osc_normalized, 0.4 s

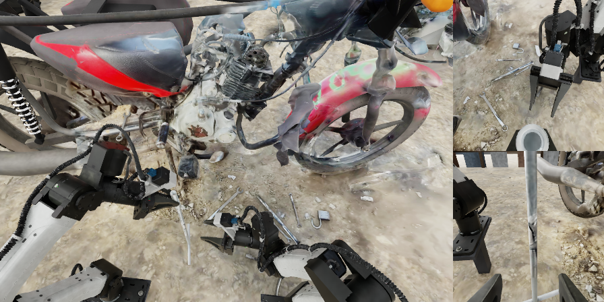R 168 11 326, 11 99 -13, 99 -11 2, 47. L 170 89 495, 21 -82 -53, -98 -21 -5, 15. Camera -111 -57 1040, 64 4 -76, 10 -99 3

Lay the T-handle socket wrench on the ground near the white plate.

[0.000, 0.000, 0.000, 0.000, 0.000, 0.000, -0.01, 0.000, -0.003, 0.003, -0.002, 0.001, -0.004, 1.00]
